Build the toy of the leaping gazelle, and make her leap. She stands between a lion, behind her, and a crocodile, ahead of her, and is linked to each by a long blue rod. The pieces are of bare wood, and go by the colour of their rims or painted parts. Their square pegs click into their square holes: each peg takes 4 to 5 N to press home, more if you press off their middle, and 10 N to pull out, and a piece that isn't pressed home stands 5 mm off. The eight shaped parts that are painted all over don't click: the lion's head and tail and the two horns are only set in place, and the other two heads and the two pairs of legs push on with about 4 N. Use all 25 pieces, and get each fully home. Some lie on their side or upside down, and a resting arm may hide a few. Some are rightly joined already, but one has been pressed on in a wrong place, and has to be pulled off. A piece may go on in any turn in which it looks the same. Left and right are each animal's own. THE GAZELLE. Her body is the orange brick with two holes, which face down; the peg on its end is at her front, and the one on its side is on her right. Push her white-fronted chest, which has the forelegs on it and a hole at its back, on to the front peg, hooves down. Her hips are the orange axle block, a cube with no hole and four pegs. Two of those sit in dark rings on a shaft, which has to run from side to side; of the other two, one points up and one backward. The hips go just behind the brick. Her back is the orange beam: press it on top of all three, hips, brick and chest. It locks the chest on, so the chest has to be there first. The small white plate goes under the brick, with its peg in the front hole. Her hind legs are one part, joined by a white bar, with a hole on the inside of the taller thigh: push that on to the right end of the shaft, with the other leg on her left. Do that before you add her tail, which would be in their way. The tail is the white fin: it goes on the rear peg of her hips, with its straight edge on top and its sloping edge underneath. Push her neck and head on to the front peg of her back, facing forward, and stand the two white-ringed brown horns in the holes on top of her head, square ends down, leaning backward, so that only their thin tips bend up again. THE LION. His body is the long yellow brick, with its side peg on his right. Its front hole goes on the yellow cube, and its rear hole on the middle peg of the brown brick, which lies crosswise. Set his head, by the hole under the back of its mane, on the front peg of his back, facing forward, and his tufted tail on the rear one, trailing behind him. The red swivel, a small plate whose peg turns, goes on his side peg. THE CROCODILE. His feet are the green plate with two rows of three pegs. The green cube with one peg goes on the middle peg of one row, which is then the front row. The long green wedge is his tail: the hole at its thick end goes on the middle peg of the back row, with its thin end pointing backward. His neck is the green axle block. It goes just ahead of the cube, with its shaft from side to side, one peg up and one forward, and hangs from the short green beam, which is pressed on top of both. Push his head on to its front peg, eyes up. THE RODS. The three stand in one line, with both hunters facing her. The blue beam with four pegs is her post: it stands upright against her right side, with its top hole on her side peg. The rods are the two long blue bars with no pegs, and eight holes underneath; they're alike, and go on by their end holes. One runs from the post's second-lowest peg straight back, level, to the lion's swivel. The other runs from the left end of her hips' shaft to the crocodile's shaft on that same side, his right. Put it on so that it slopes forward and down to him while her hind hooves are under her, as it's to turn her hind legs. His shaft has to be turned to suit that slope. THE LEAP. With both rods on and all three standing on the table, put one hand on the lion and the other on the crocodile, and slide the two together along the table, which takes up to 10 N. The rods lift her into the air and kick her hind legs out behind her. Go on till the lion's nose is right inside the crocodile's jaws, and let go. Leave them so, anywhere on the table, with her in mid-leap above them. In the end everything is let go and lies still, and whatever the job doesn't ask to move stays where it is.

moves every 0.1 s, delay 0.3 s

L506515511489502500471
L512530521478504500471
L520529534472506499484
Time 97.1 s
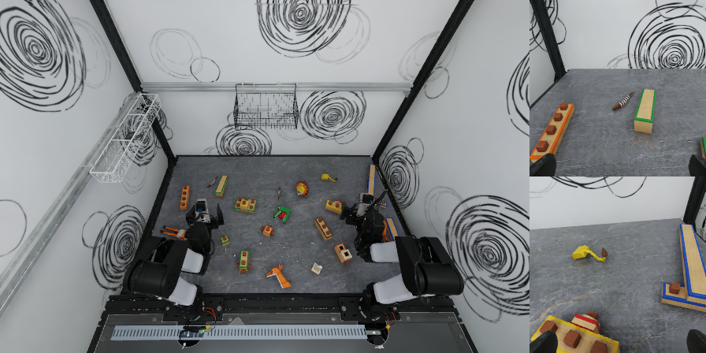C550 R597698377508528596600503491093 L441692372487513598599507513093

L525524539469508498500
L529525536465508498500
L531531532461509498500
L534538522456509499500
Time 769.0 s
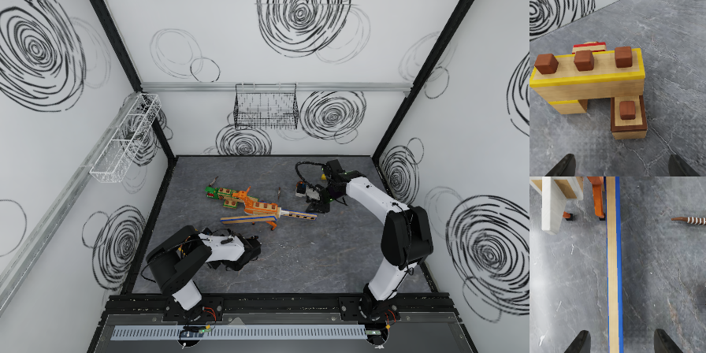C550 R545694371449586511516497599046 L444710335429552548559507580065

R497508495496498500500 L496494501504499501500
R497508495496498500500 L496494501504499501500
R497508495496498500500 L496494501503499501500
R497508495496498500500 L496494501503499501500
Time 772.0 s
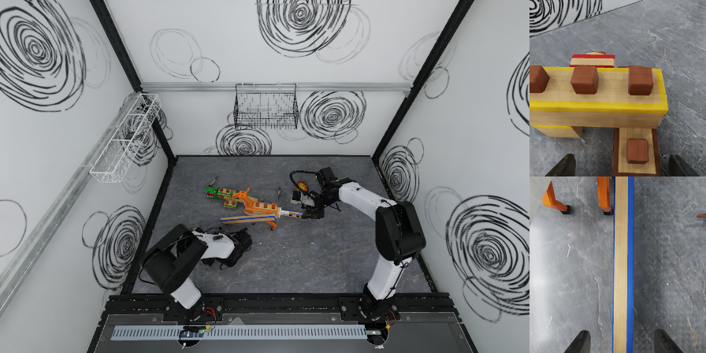C550 R541705370449586508512498599046 L436714340427550547555501584065

R493510499 L497503509
R493509500 L497502509
R494507499 L500500508
R496505499 L502499507
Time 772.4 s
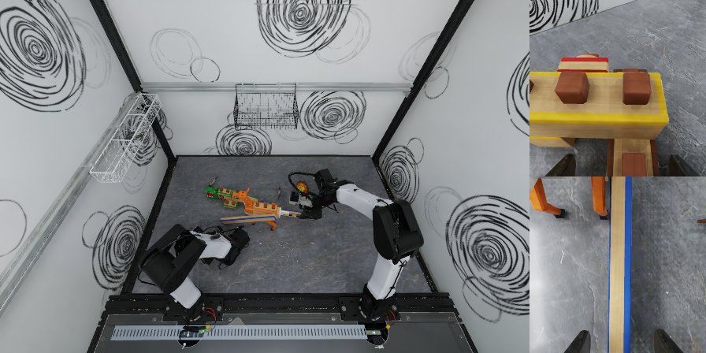C550 R540707371448585509512497599046 L434715342427550547555501583065

R497504499 L503498506
R498503498 L502498504
R498503498 L502498504
R498504498 L502498504
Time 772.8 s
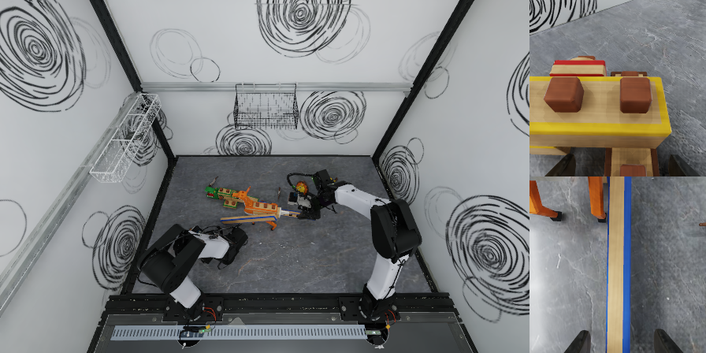C550 R539709371448585510512496599046 L434716343428550548556501583065

R498504498 L502498503
R498503498 L502498503
R498503497 L502498503
R499503497 L502499503
R499503497 L502498503
R498503497 L502499503
R498503498 L502499503
R498503498 L502499503
R498503498 L502499503
R498503498 L502499503
R498503498 L502499503
R499503498 L501499503
R499502498 L501499502
R499501498
hold
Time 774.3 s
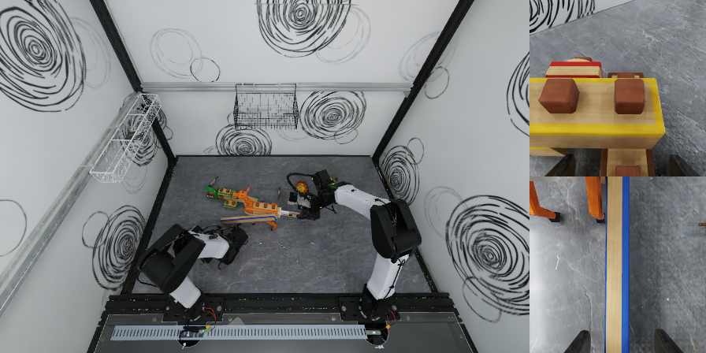C550 R538709371447585510513497599046 L434716343428550549556501583065

hold
R499499500499500500460 L500499500500500500460
R499499500500500500460 L500500500500500500460
R499499500500500500481 L500500500500500500472
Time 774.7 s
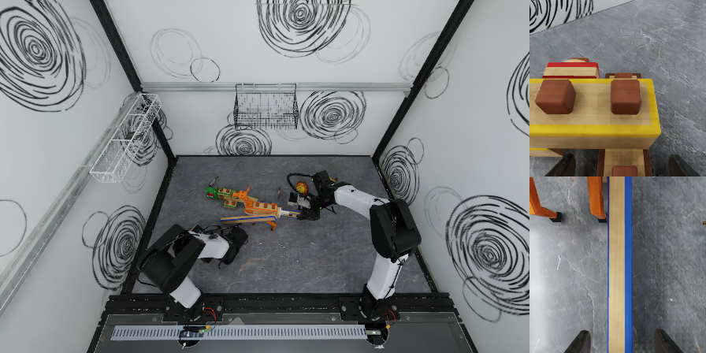C550 R538710371447584509513498599046 L434716343428550549557501582065

R500499500500500500491 L500500500500500500487
R500499500500500500491 L500500500500500500487
R499499500500500500491 L500500500500500500487
hold
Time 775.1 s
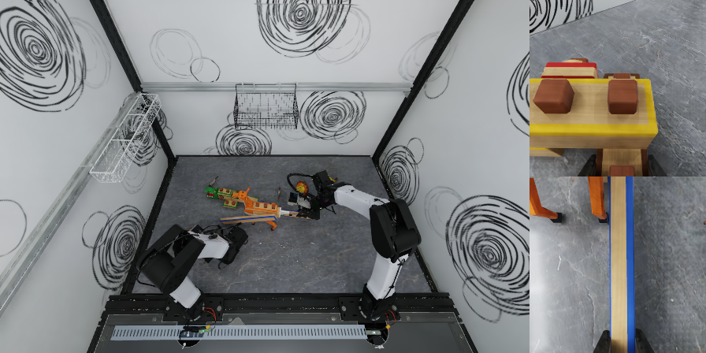C550 R538710371447584509513498599016 L434716344428550549557500582032

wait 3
R500497500 L499491497498500501490
R499495500500500498490 L498483493496500503490
R499494501 L504474494498502502490
R499492501500500496490 L511470496500503500490
R499491501500500496490 L529474498501510500490
R499491501500500495490 L544479497501516501490
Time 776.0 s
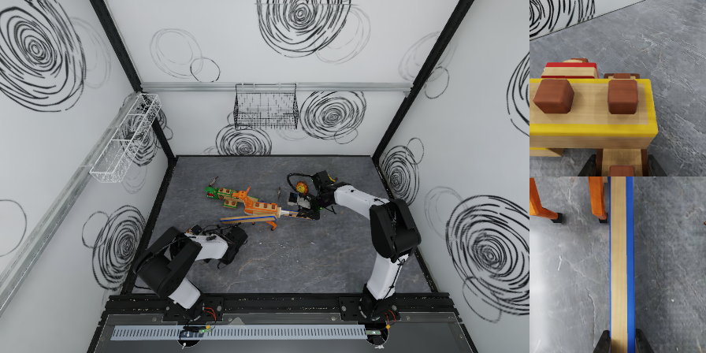C550 R538710371448585509514498599016 L434712343428550549557502582032

R499491501500500496490 L557484496497524506490
R499491501500500496490 L562483496494528510490
R500492502500500497490 L563482495492530514490
R500493502 L564479494492531517490
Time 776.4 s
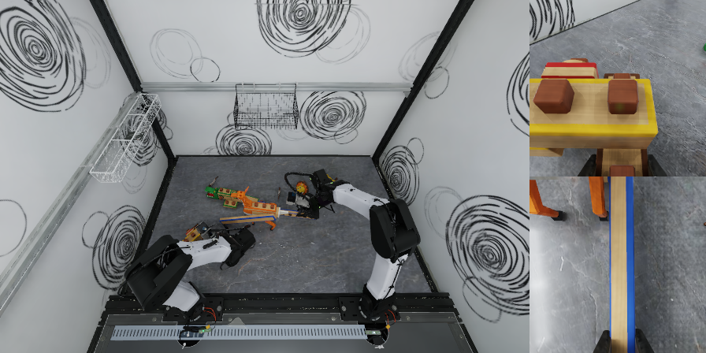C550 R538708371451587508514499599016 L448705342439549562571499570032

R501495503 L563478489493531519490
R501495503 L563478485494531520490
R500495503 L564483481495530517490
R501495503 L566487480496529513490
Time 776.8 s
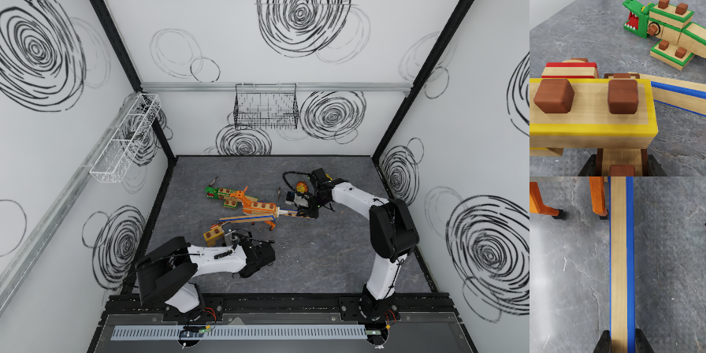C550 R537707370452588507514500599016 L471700339459549577590509542032

R501495503 L569500487497525504490
R501495503 L573511495496521496490
R501495503 L574521507495516489490
R500495503 L576524514494514485490
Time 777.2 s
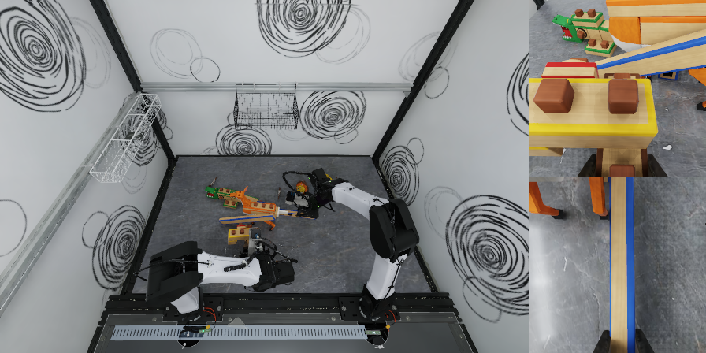C550 R537707370452588507514500599016 L492696332481549585597520510032

R500495503 L576520517496511485490
R500496503 L574515519499509486490
R500497503 L578510518501507488490
R500497503 L579508516503506490490
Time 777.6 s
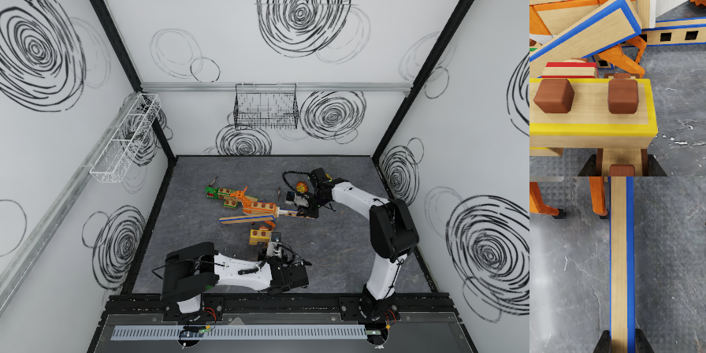C550 R537707370453588507514500599016 L510704334496553584599513496032

R500497503 L581509515503505491490
R500497503 L579511514504505491490
R500497503 L573515513504505492490
R500498503 L567517513504504493490
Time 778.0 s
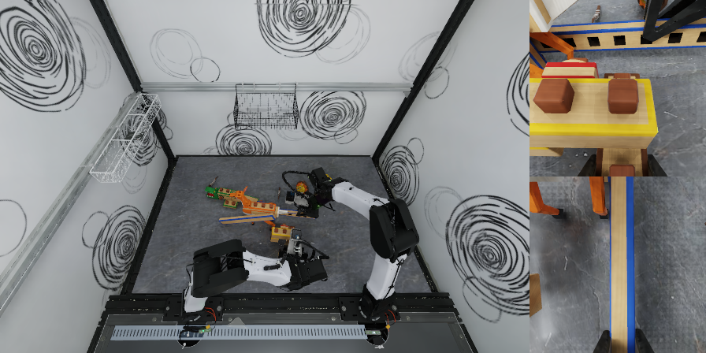C550 R537707370453588507514500599016 L533708338505552585599506491032

R500498502 L551514515503503494490
R499498502 L538510518502502495490
R500498502 L522504517501501496490
R500498502 L514501519501500496490
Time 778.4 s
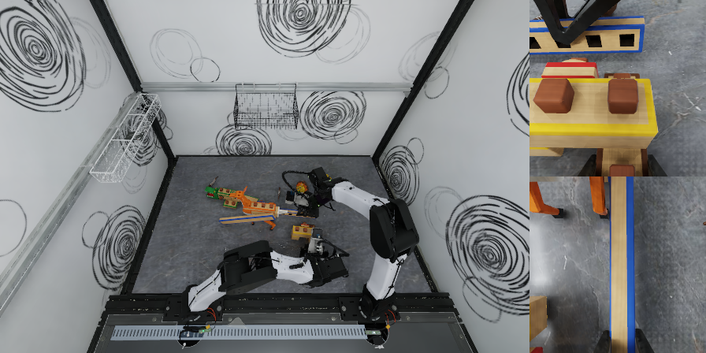C550 R538707370454588507514499599016 L552714342510549586599502488032

R499499502 L510500514500500496490
R499499502 L510502509500501496490
R499498502 L512502503500501496490
R500499502 L513503501500502496490
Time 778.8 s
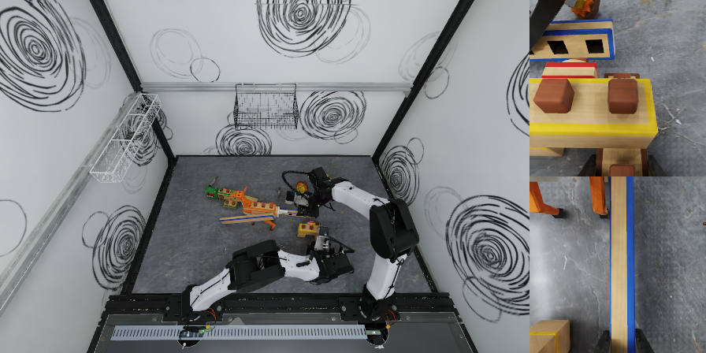C550 R538707370454588507514499599016 L555715347509548587599502488032

R500499502 L512503501499501496490
R500499502 L512503501499501496490
R499498502 L512503501499501496490
R499498502 L511504501499501496490
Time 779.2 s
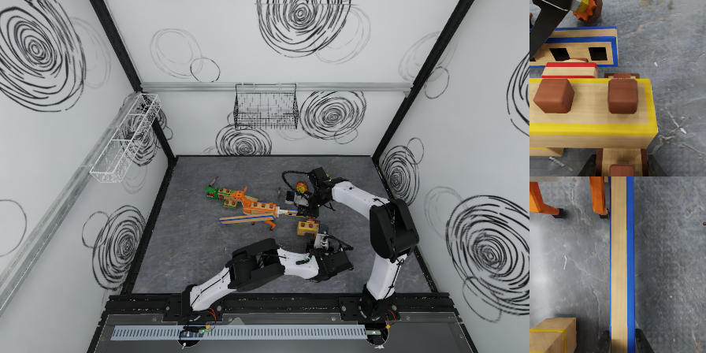C550 R538707370454588507514499599016 L555714347510548587599502488032

R500499502 L510505501499501496490
R500499502 L510505501499501496490
R499499502 L510505501499501496490
R499498502 L510505501499501496490
R499498502 L510505501499501496490
R499499502 L509504500499501497490
R500499502 L507501500500501497490
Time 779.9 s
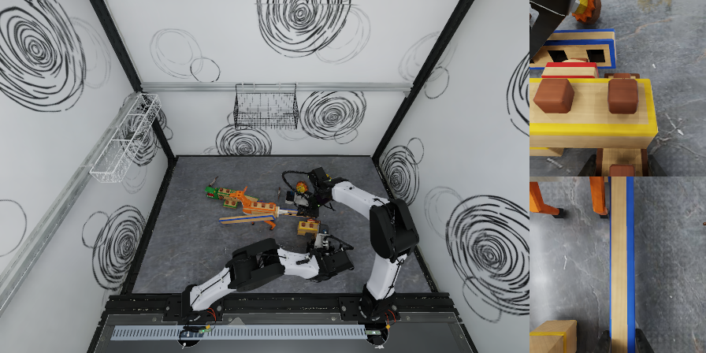C550 R538707370454588507514499599016 L556714347510548587599502488032

R499499502 L505498500
R499499502 L504498500
R500499502 L503499500
R500499502 L502499500
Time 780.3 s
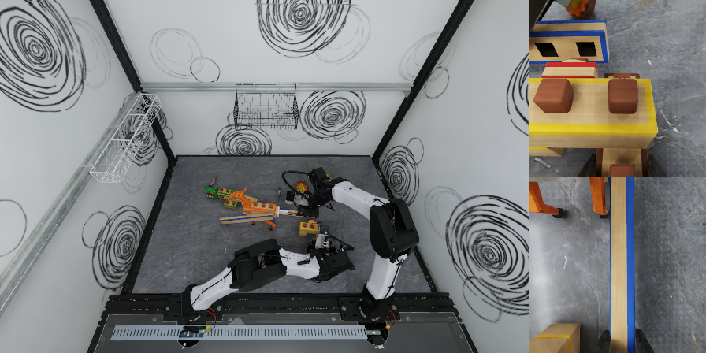C550 R538707370454588507514499599016 L557716348511548587599500487032

R499499502 L502499500
R499499502
R500499502
R500499502
R499499502
R499498502
R500499502 L500491501
R500499502 L498482501
R499499502 L498482501
R499498502 L498483501
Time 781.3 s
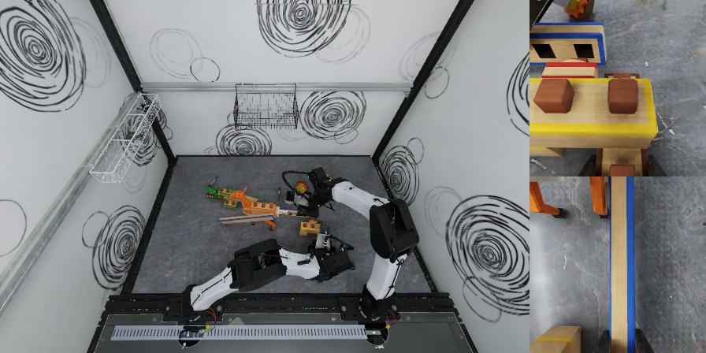C550 R538707370454588507514499599016 L558715348512548587599499487032

R500499502 L500485502499500498490
R500499502 L501487503
R499499502 L501490504
R499499502 L501493504
